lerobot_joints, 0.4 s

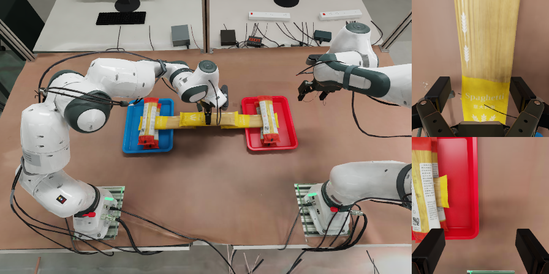R joints 2 -23 6 -147 2 124 7, 402 -465 245, 0 0 -100, 0 -100 0, 82. L joints -34 34 -19 -99 15 131 30, 419 0 98, 2 0 -100, -100 2 -2, 82. Camera -184 5 1073, 44 1 -90, -2 -100 -2
{"right_j1.pos": 1.6, "right_j2.pos": -22.8, "right_j3.pos": 6.3, "right_j4.pos": -146.6, "right_j5.pos": 2.3, "right_j6.pos": 124.0, "right_j7.pos": 6.5, "right_grip.pos": 100, "left_j1.pos": -34.1, "left_j2.pos": 34.0, "left_j3.pos": -19.2, "left_j4.pos": -99.1, "left_j5.pos": 15.2, "left_j6.pos": 131.4, "left_j7.pos": 29.7, "left_grip.pos": 100}

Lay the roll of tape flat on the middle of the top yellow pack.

{"right_j1.pos": 1.6, "right_j2.pos": -22.8, "right_j3.pos": 6.3, "right_j4.pos": -146.6, "right_j5.pos": 2.3, "right_j6.pos": 124.0, "right_j7.pos": 6.5, "right_grip.pos": 100, "left_j1.pos": -22.5, "left_j2.pos": 24.8, "left_j3.pos": -20.1, "left_j4.pos": -106.3, "left_j5.pos": 10.4, "left_j6.pos": 128.8, "left_j7.pos": 39.3, "left_grip.pos": 61}
